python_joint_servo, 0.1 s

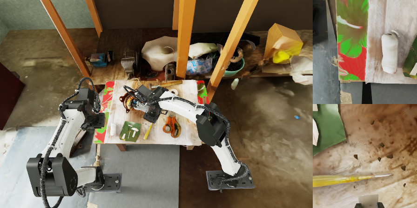R joints 50 128 109 -62 -2 -13, 302 54 74, 8 14 -99, 89 -45 1, 14. L joints 0 75 59 -64 0 0, 245 311 132, 17 0 -99, 0 -100 0, 20. Camera -114 24 916, 51 0 -86, -2 -100 -2
right.servo_j([0.865, 2.235, 1.907, -1.083, -0.029, -0.234])
right.gripper.move(0.014)
left.servo_j([0.001, 1.314, 1.025, -1.115, -0.002, 0.002])
left.gripper.move(0.020)

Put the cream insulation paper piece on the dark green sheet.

right.servo_j([0.946, 2.470, 2.280, -1.211, -0.070, -0.353])
right.gripper.move(0.011)
